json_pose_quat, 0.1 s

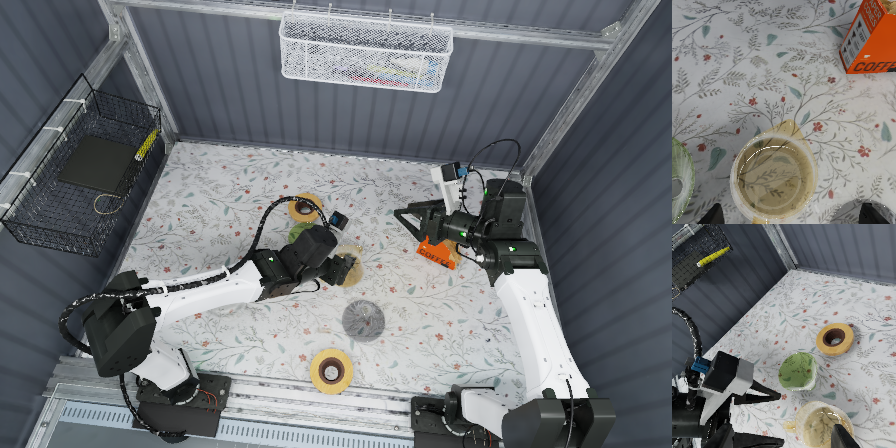R 325 -140 324, 46 83 -32, 67 -56 -49, 51. L 299 -12 164, 61 -46 -64, -52 -85 11, 69. Camera -124 -23 956, 54 3 -84, 10 -100 3
{"right": {"position": [0.325, -0.140, 0.324], "rotation": [0.419, -0.786, -0.208, -0.405], "gripper": 0.051}, "left": {"position": [0.299, -0.012, 0.164], "rotation": [0.163, 0.879, -0.222, 0.389], "gripper": 0.069}}

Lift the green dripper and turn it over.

{"right": {"rotation": [0.419, -0.786, -0.208, -0.404], "gripper": 0.052}, "left": {"position": [0.312, 0.042, 0.179], "rotation": [0.183, 0.939, -0.139, 0.256], "gripper": 0.070}}
